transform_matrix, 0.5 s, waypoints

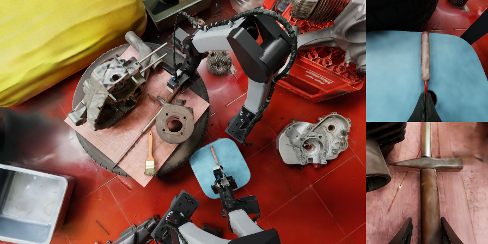R 301 -174 235, 0 65 -76, 100 -2 -3, 39. L -53 -4 136, 52 -54 -66, -55 -81 22, 4. Camera 150 0 971, 7 -10 -99, -80 -60 0
right matrix: 0.035 0.999 -0.005 0.301 0.761 -0.023 0.649 -0.174 0.648 -0.026 -0.761 0.235; gripper: 0.039
left matrix: 0.653 -0.549 0.522 -0.053 -0.245 -0.805 -0.540 -0.004 0.717 0.225 -0.660 0.136; gripper: 0.004

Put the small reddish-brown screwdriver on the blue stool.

right matrix: 0.020 1.000 0.001 0.305 0.769 -0.016 0.639 -0.174 0.639 -0.012 -0.769 0.230; gripper: 0.000
left matrix: 0.640 -0.552 0.535 -0.049 -0.255 -0.809 -0.530 -0.001 0.725 0.202 -0.658 0.130; gripper: 0.015
